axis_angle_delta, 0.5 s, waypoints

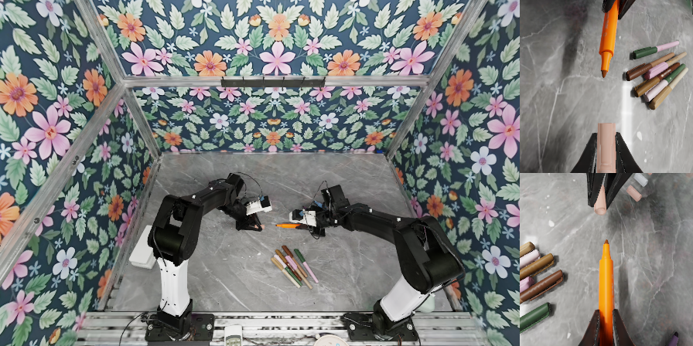R 316 -83 73, 17 68 -71, 98 -3 20, 14. L 315 67 65, -19 -67 -72, -95 -7 31, 14. Camera -113 57 903, 64 1 -77, 0 -100 -1

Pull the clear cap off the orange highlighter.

right position: 0.5 -2.8 -0.4; rotation: -0.24 0.43 -0.87 8.4; gripper: 0.0
left position: 0.7 2.7 0.0; rotation: 0.16 -0.34 0.93 7.1; gripper: 0.0
